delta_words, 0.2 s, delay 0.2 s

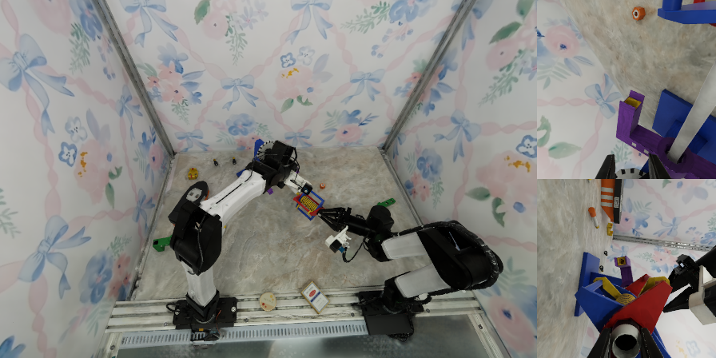R 200 710 402, -91 8 42, -12 -99 -6, 21. L 85 637 546, 39 66 64, -50 73 -45, 24. Camera 859, 1 78 62, 100 -1 0

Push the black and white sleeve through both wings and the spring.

R left 4 down 2 away 3 cw 2 tipleft 2 close 21 L tipaway 0 close 1
